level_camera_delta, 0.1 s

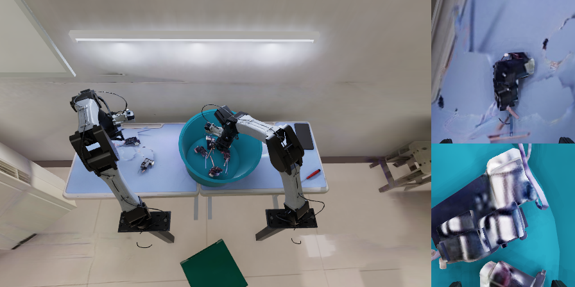R 55 963 535, -22 97 10, 46 1 89, 64. L -419 882 544, 22 97 10, 38 1 -93, 75. Camera 991, 2 87 49, 100 -2 0

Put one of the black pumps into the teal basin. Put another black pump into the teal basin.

R500500500500500500501 L493513499497501497501
